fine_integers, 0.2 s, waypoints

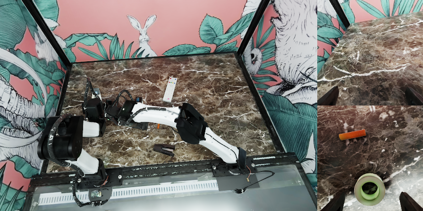R 258 124 38, 40 -11 -91, -27 -96 0, 76. L 377 337 73, 87 27 -41, 17 -95 -25, 93. Camera -155 38 853, 52 -3 -85, -8 -100 -2
25751,12393,3840,29840,-4178,6461,7570,37735,33720,7281,-24035,-158,-14949,9260

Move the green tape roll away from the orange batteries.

25903,12593,3141,29831,-3889,6489,7610,37740,33721,7293,-24032,-161,-14956,9260
